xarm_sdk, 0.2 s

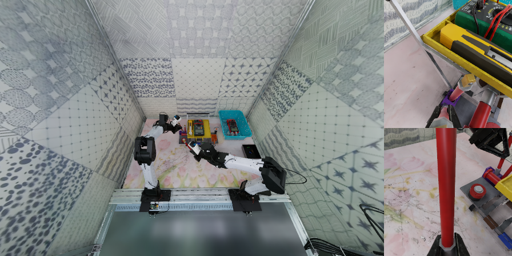R 259 55 165, 51 70 -50, 83 -55 8, 14. L 500 154 144, 42 -73 -54, -82 -56 12, 10. Camera -113 57 887, 63 -1 -77, -1 -100 0
right.set_servo_cartesian([259.2, 54.9, 165.4, 170.9, -59.4, 64.5])
right.set_gripper_position(126)
left.set_servo_cartesian([500.2, 154.1, 144.1, 167.6, -56.7, -45.4])
left.set_gripper_position(93)

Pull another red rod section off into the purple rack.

right.set_servo_cartesian([259.2, 54.9, 165.5, 170.9, -59.5, 64.5])
right.set_gripper_position(0)
left.set_servo_cartesian([500.8, 151.1, 140.8, 173.8, -52.2, -50.0])
left.set_gripper_position(0)
